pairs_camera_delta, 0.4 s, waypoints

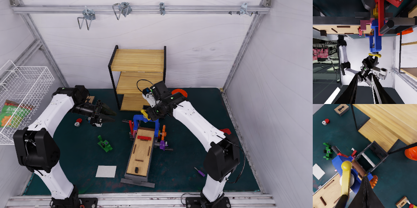R -20 45 827, -37 22 90, 77 -47 43, 0. L -201 60 763, 92 30 26, 8 -78 62, 31. Camera 873, 0 -66 -75

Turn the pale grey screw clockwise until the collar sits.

R: position x=+1 y=+22 z=-30 rotation rx=+1.2 ry=+0.6 rz=+0.5 | L: position x=+0 y=+0 z=+0 grip=+1
